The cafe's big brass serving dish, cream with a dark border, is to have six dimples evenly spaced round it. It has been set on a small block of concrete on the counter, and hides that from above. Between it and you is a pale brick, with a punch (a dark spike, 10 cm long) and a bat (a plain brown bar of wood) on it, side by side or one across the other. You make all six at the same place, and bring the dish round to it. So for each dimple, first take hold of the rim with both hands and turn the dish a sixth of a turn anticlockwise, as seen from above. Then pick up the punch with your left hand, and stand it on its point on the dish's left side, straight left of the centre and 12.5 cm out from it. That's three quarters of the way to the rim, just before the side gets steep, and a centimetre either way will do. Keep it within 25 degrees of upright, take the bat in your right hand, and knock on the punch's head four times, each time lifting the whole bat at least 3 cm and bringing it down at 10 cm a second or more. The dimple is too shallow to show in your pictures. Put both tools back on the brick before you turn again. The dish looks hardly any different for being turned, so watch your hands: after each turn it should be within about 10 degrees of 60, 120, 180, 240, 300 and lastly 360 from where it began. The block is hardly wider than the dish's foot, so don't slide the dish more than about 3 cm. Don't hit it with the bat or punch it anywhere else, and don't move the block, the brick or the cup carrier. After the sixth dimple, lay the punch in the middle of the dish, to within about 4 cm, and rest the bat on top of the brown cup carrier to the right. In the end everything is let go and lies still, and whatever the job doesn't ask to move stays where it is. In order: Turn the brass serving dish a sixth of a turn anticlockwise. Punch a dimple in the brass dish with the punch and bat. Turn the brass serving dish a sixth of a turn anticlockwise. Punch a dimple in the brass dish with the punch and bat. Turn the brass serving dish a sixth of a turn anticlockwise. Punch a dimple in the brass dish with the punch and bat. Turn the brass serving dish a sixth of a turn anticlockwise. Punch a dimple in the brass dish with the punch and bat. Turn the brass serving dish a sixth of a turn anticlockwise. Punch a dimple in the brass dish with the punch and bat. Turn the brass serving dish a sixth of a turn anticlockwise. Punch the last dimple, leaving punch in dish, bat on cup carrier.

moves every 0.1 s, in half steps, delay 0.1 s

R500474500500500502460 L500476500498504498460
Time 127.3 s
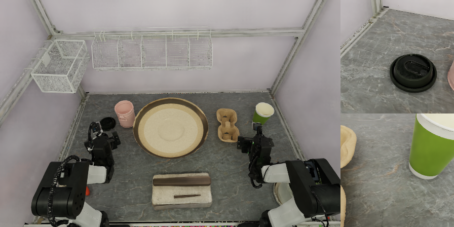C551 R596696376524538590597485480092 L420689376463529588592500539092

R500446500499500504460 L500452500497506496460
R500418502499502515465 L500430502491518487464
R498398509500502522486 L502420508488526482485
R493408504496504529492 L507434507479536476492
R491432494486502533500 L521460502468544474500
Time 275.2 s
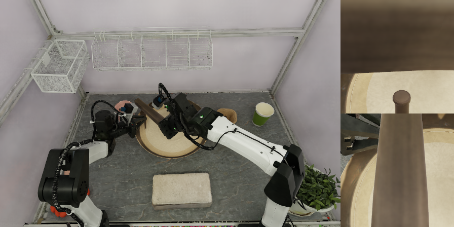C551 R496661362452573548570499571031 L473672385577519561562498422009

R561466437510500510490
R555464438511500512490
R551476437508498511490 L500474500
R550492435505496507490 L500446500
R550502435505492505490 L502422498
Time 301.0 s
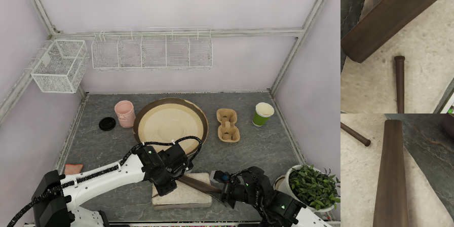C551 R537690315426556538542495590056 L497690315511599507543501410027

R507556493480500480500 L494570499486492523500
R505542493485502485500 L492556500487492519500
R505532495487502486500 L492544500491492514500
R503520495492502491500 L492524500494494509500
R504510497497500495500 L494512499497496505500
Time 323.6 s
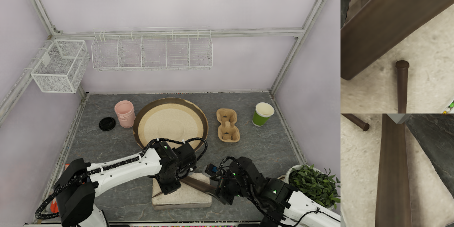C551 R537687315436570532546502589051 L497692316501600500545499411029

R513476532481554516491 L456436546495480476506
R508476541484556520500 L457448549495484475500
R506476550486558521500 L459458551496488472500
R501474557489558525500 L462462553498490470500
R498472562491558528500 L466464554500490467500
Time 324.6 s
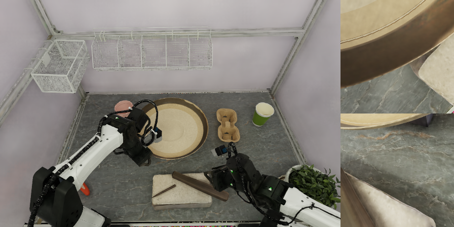C551 R537685328447566554584531544039 L475681338526596499568481430037

R502466571498562533500 L475466568505492464500
R502464571500562533500 L475470568505492466500
R502466573500562533500 L473468569505492466500
R504468571498562531500 L473466569505492466500
R506468570498562531500 L471466571505490464500
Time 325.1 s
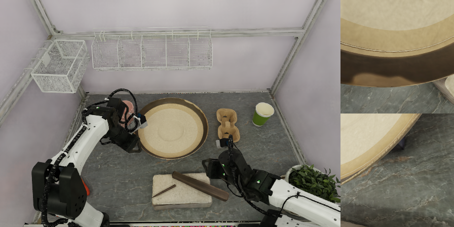C551 R537684339460563566588546509039 L465678352542591504573469439037

R506468568498562531500 L473466567503490465500
R507472568498562531500 L477470568503490465500
R511476567498564529500 L482470571505488464500
R513476567498564529500 L489476576505488464500
R515478564497564527500 L491478579505486464500
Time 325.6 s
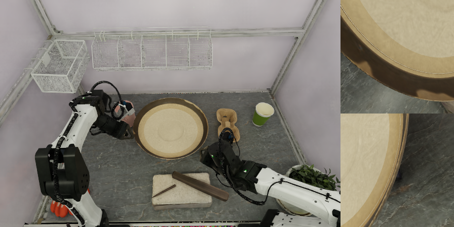C551 R536683349472562573580558482039 L458676364553584509574458448037

R516480548500548520500 L501482586505486464500
R518486529502532512500 L504484591505484466500
R521492512503520504500 L513486593507482466500
R518494509504514499500 L515488595507480464500
R518494507504512497500 L514484569509486472500
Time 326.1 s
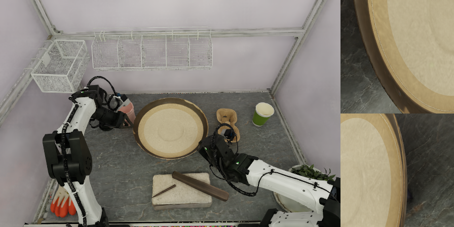C551 R535681355479561576567566466039 L457679380564575514573446458037

R518496507504512497500 L511482567509486472500
R513496505504508497500 L509480564509488474500
R509498504502506498500 L509480567509488474500
R507498503 L506480552508490478500
L505480546508492480500
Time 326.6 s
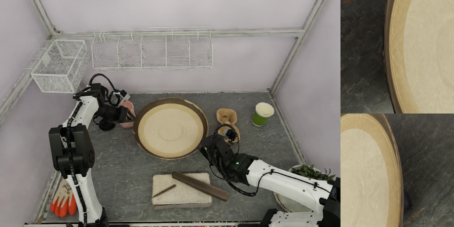C551 R537680356484560578566566464039 L458682390570569520571439464037

L504476542511494482500
L505478544511494482500
L504480540509494482500
L504480538509496482500
L504478538509496484500
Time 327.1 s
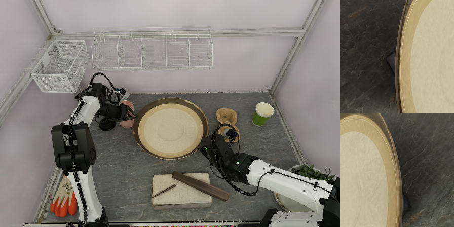C551 R537680356484560578566565463039 L459682394571566522570436468037

L504476538511496484500
L504476532511498485500
L503474526511500485500
L502476522510500488500
L502476520510502488500
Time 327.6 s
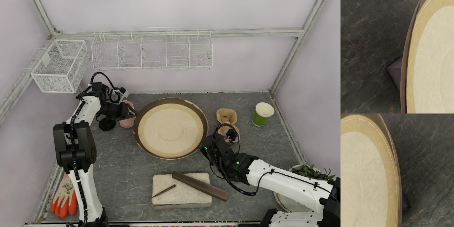C551 R538680356484560578566565463039 L459683397573564525569434470037

L502476518510502490500
L501476516510502490500
L500478512509502492500
L500484508507502495500
L501492504
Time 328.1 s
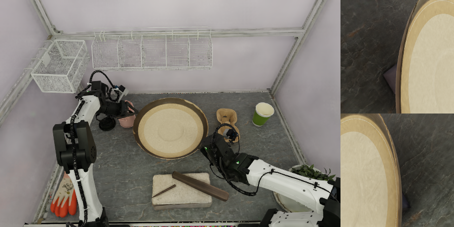C551 R538680356484560578566565463039 L459680399575560527566432467037

hold
hold
L500504498
L500504498
L500504498
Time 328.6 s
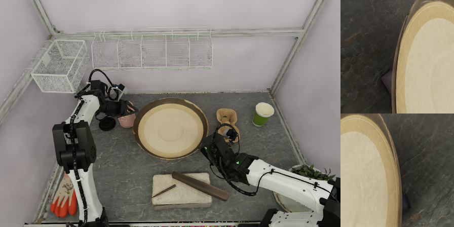C551 R537680356484560578566565463039 L459679399576559527565432466037

L500504498
L500504498
L500504498
L500504498
L500504498
L500504498
L500504498
L500504498
L500504498
L500504498
hold
L500504498
R493514518500498498500 L515518501498498500500
R487528535500496498500 L528534507498496500500
R483536548 L537538513
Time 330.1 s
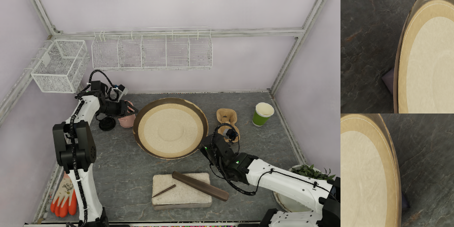C551 R538682357485562577567564462039 L460682399576559527565431468037

R480532551505494503500 L543528522
R478514543507494507500 L538516527506496501500
R477502537510496508500 L529514525504496501500
R480494524507496507500 L516508519
R483490518507498507500 L509504515
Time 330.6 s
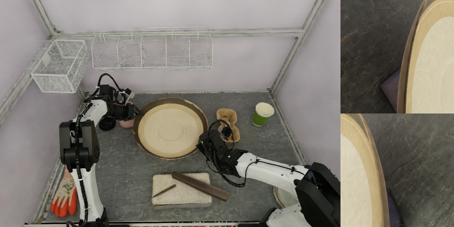C551 R536689364485563576568563462039 L466687401576559527565431468037

R488488511507498505462 L506498511505498503462
R491492508505498503462 L506496509505498503462
R493494505505498503483 L505496507502498502483
R505512497499498494500 L496502509501494506500
R505512497499498494500 L498502509501494506500
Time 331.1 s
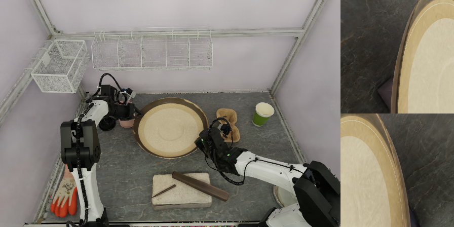C551 R534686366482559578565567464003 L467687401577557527563430466002

R505512497499498494500 L496502509501494506500
R503488495499498494498 L498478509501496506498
R503464495499498494498 L498454509501496504498
R508458509499490494498 L491448496501486504498
R514454520501480494498 L483444485501476504498
R516458538505464493498 L475444468505462503498
R514462550507452495498 L468444453507450505498
R508462562509444494498 L469444447509446504498
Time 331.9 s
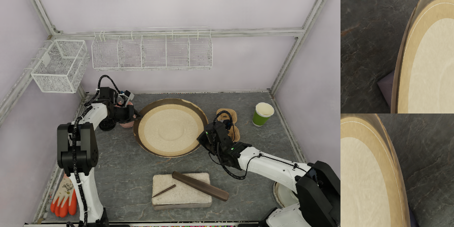C551 R536685370472563572568566469003 L465687395572561534569430480002

R502464569511442496498 L470446453511444506498
R495464576513442495498 L474448460515444505498
R491464577516440497498 L476450462517444505498
R485462576516440499498 L480452461518442507498
R478462574516440501498 L482452461518442507498
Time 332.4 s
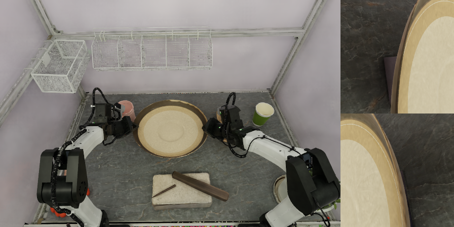C551 R538686381451565558574566489003 L462685381557563552572431504002

R472460573516440501498 L488454460518442507498
R467458572517440503498 L490456459518442509498
R465458568517442503498 L494458460518442509498
R464456564517444505498 L494460462516444509498
R472454544517460503498 L492462479516460509498
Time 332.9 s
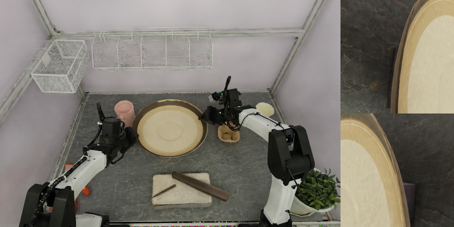C551 R534687396432563536572568516003 L464684369534565568568433530002

R474454534515466503498 L491464485516466509498
R477452529515470503498 L493464485514468509498
R480454524515474503498 L488464492515474511498
R484464513515482503498 L482472502515482511498
R491472504513490504498 L481484508514490509498
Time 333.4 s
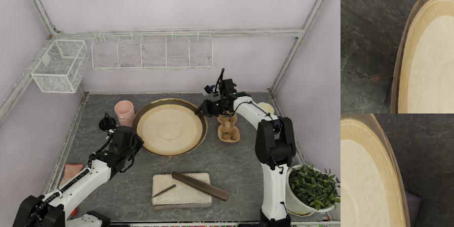C551 R531687402426562524567569529003 L466684363520565574562434541002

R493476504515492503498 L480488510515492511498
R492482502513494504498 L478492511515492511498
R492488502513494504498 L480494510513494512498
R492494500511494504498 L480498512511494512498
R492500500511496502498 L480504512508494511498
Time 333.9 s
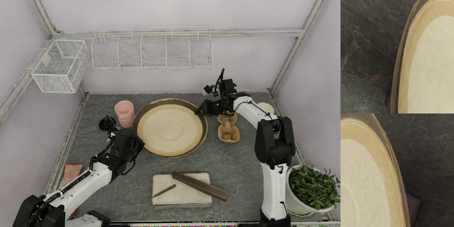C551 R531687403424561523565569532003 L466685363519563576562433540002

R492504500508496500498 L480506510508494511498
R492502500508498498540 L480506510506494509540
R492502500506498499540 L480504510506494509540
R491500498502498500535 L484498509505496507535
R489492496501498504510 L492486510507500505510
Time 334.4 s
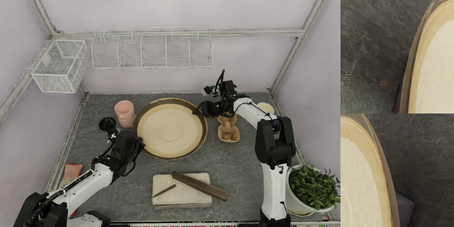C551 R531689404425561525566566536045 L464688363515563576563435542044

R487490495499500504505 L496484511507500503505
R487490495497500507500 L496484511507502503500
R489490494495500505500 L498484509506502501500
R491490494495500505500 L502486508506502501500
R493490495497500505500 L505488505
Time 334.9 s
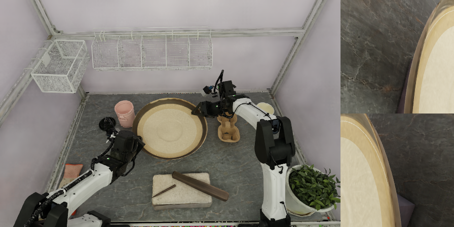C551 R530689404425561525566566537050 L463687364513562577564435541049

R495490497 L505490503
R495490497 L504492501
R497490496 L504494501
R498492498 L504494501
R500492498 L502494502
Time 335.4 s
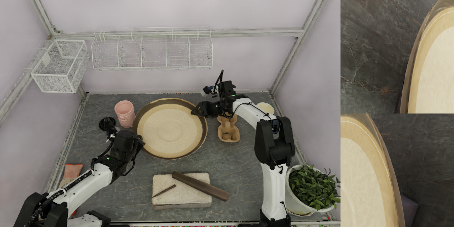C551 R530689403424561525565567535050 L463687364513561578564435540049

R500494500 L500494502
R500494500 L500494500
R500494500 L502494500
R500494500 L502494500
R500496500 L502496502
R500496500
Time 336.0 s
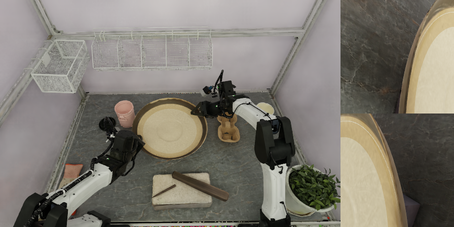C551 R530688403424560524565567536050 L463686364514561578564434540049

R500496500
R500496500
R500496500
R500496500
R500496500
R500496500
R502496500
R502496500
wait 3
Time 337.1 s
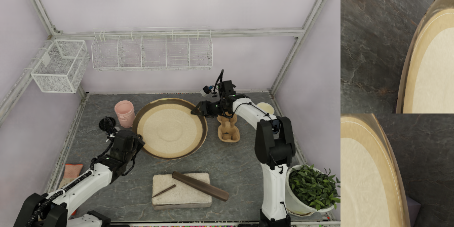C551 R530688403424560525565567536050 L463686364514560578564434540049

hold
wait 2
R524490495 L498484478
R547478489 L494466458
R565466481502500500500 L496456442499508504500
R576462474504498499500 L497462435496514511500
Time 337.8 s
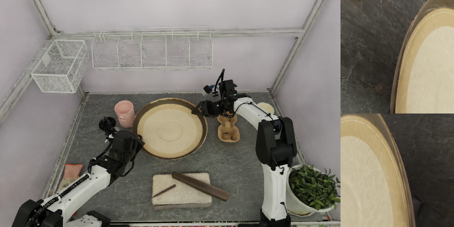C551 R533684402424560525565566538050 L464680361516557580563432536049

R573470459510494498507 L504486438490526520500
R563482447513490495507 L508504439485536529500
R556492434515486495500 L517512442484546534500
R550492433517486495500 L525512440485552536500
R543494430519486494500 L533510440487554535477
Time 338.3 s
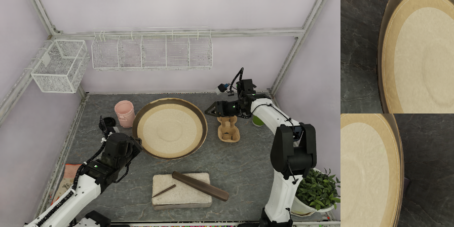C551 R546677393425559529565560547056 L466675353523561576576440525049

R541496429520486496500 L535512440489556535477
R532500426522486496500 L535514442489556535487
R524502426524486495500 L533514442489554535500
R512504426525486495500 L533514442491554535500
R502506430526486497500 L534516444490554533500
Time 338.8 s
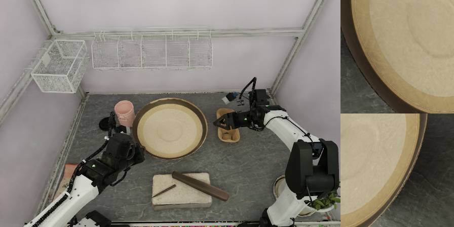C551 R552676378425558531564552558056 L472673345533567566589454503027

R495508434526488497500 L530522445489554535500
R489512435526488497500 L530524445489554535500
R485514438526488497500 L529524443489554535500
R477514437525488495500 L529524443489554535500
R475516438525488495500 L527526444489554535500
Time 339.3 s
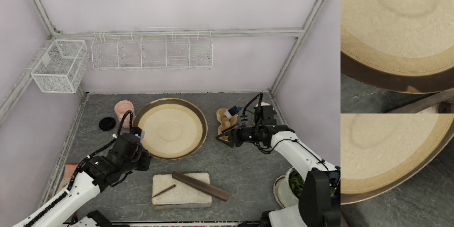C551 R551676360424555534559538571056 L480673337539576552592472472027

R478518439525490493500 L525526444489554535500
R480520443525492493500 L523528442489554535500
R483522444525494491500 L523528442489552535500
R483522444525494491500 L521528443489552535500
R485522444522496489500 L519530443489552535500
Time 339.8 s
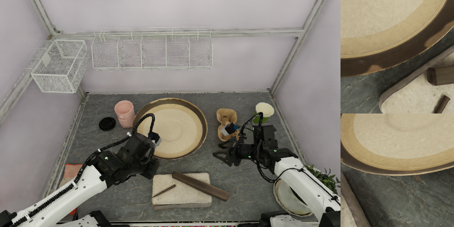C551 R545677344421550536552524582056 L488675329539584538582486445027

R485522446522496489500 L518530445491552535500
R485524446522498489500 L515530444491552535500
R485526446520498490500 L515528444491552536500
R485526446520500490500 L514528446491552536500
R495522475511506492500 L502524459491536528500
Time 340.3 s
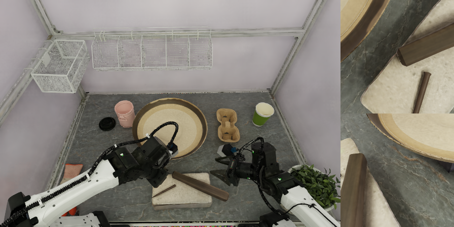C551 R540679327419546537544506589056 L496677321534591524562497422027

R496522480509508492500 L496524462491532528500
R497524484505510493500 L493524463491530528500
R495528475505506493500 L498522462491532528500
R500520490503510493500 L490522469493524524500
R504520497499512494500 L481520477493514518500
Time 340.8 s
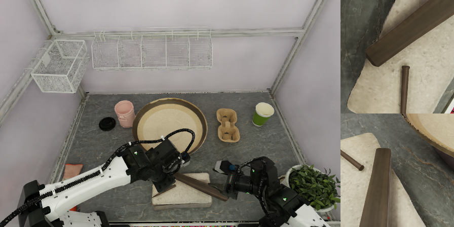C551 R538679320418543539540495591056 L499678317529594517548501412027

R504528497495512493500 L476516484495508515500
R503528493496510493500 L479514486495506513500
R503524493496510493500 L479514486495504513500
R504524497496510493500 L481514485494504511500
R504524499495512493500 L484512489494502509500
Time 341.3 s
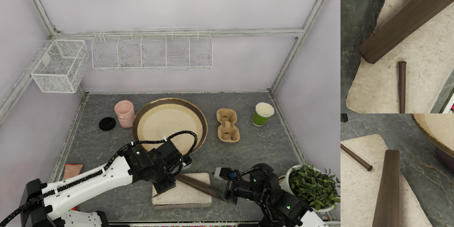C551 R537679316418541540539490592056 L498679316526595515544502410027

R504526499495512493500 L488510492495502507500
R504524501495512493500 L493508493
R505522507495512495500 L497504496
R507520513493512495500
R507520515491512496500
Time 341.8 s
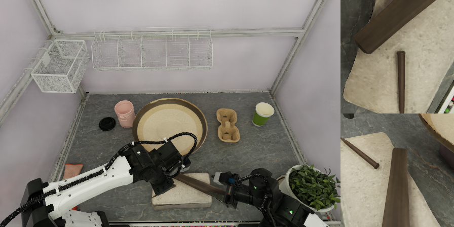C551 R536680314419542540539487591056 L497680315523596513543502410027

R505518513491512496500
R505516513493512495500
R504516511493508495500
R501512506495506497500
R501506504
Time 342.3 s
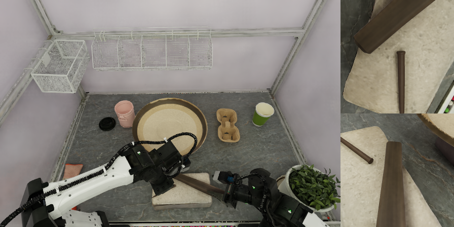C551 R537682315421545542542490590056 L497680315523596513543502410027

hold
R498496500
R498496498
R498496498
R498496498
R498496500
R498496500
R498496500
R498496500
R498496500
R498496500
R498496500
hold
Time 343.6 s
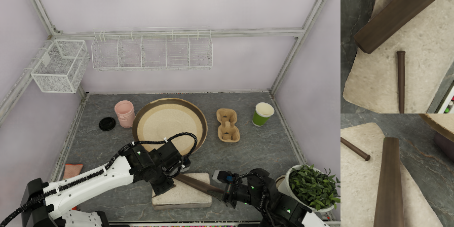C551 R537683315422545543544490589056 L497680315523596513543502410027

hold
hold
hold
R500520498493498493500 L503526504496498509500
R499542496485498485500 L507552505489498518500
R501562496477500478500 L507574505485496525500
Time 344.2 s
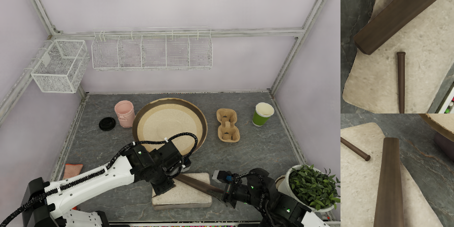C551 R537685315423548542543491590056 L497683315520597511543502410027

R503568493475500476500 L505578503483496526500
R507560493477500478500 L500568502486494523500
R507554493480502482500 L496562499486494521500
R507542495485502485500 L494548499489494518500
R507536495485502489500 L491538498491494516500
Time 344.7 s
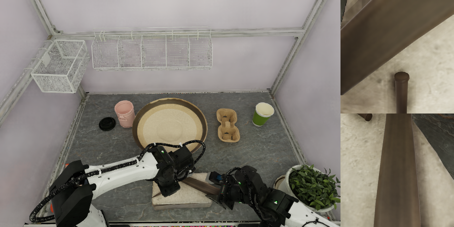C551 R537696314431564533542498591056 L498699315503600501545499411027

R505522497490502492500 L493520497494496509500
R506512499495502497500 L494510499497496507500
R504504499 L494508499497496505500
R504500499 L494510499497496505500
R504502499 L494508499497498505500
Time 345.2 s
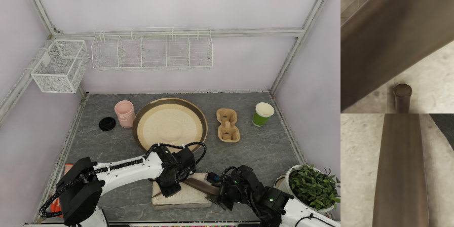C551 R538699314433567531542500591057 L498700315501600499545499411027

R506502499 L494508499497498505500
R506504499498502498460 L494508499497498505473
R505506497498502498460 L494508499497498505473
R504506497496502499462 L496508493495498503489
R504506497498502498470 L496508493495498503492
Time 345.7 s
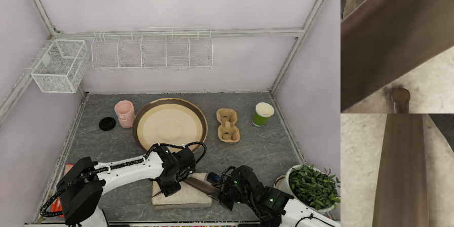C551 R538699314433567531542500591031 L497700316499600501546502411009

R504506497498502498470 L496508493495498503492
R504504497498500498470 L496508493495498503492
R504506499 L496478491495498503492
R504506497 L496448493494498501492
R504504497 L496442493
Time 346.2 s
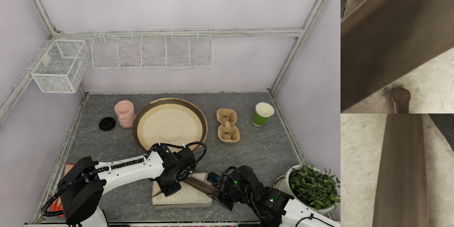C551 R538699314433567531542500591031 L497699316499600500546501411009

R502504498 L497424495502498491492
R504504497 L488416492509496484492
R502504498 L484400501515496475492
R502502498 L484388513520496465492
R502476498 L482396532523494463492
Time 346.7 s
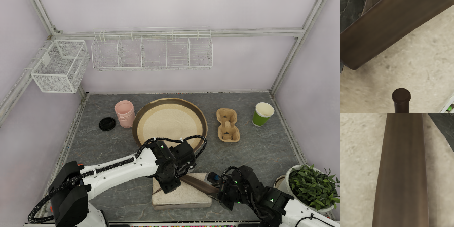C551 R538699314433567531542500591031 L498688316507600505547501412009

R502446498 L477408547523494463492
R500420498 L475420560523496463492
R495398503 L476430566525500462492
R490384510507502507490 L479438569527502462492
R488378513508506509490 L481444569527504460492
